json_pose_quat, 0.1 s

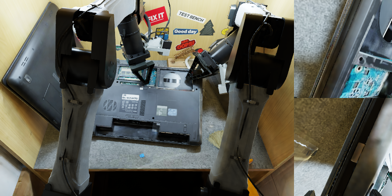R 398 -159 79, -15 67 -72, -61 51 60, 58. L 410 5 80, -19 -23 -95, -92 -29 25, 91. Camera -80 -2 550, 64 -1 -77, -1 -100 1
{"right": {"position": [0.398, -0.159, 0.079], "rotation": [0.052, -0.330, 0.868, 0.368], "gripper": 0.058}, "left": {"position": [0.410, 0.005, 0.080], "rotation": [0.151, 0.803, -0.577, -0.010], "gripper": 0.091}}

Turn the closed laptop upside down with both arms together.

{"right": {"position": [0.411, -0.149, 0.087], "rotation": [0.073, -0.338, 0.864, 0.367], "gripper": 0.054}, "left": {"position": [0.413, 0.005, 0.087], "rotation": [0.148, 0.802, -0.578, 0.000], "gripper": 0.092}}
